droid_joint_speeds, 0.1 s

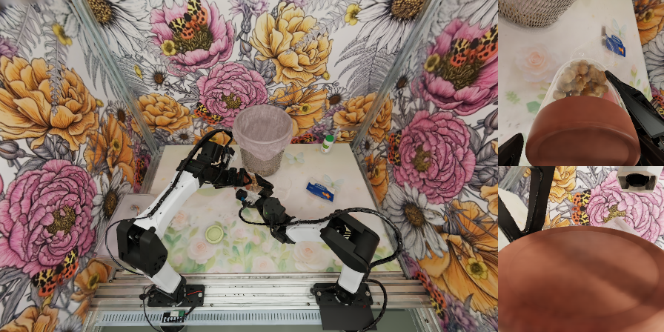R joints 51 104 47 56 26 -45, 366 28 194, 91 42 -2, 30 -62 72, 84. L joints -23 96 90 -52 28 -18, 348 71 232, 25 -62 -74, -31 -78 55, 95. Camera -109 30 909, 62 1 -78, -1 -100 -1

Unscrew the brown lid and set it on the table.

[0.00, 0.00, 0.00, 0.00, 0.00, 0.00, 0.29, -0.01, -0.01, -0.01, -0.03, 0.00, 0.00, 0.00]
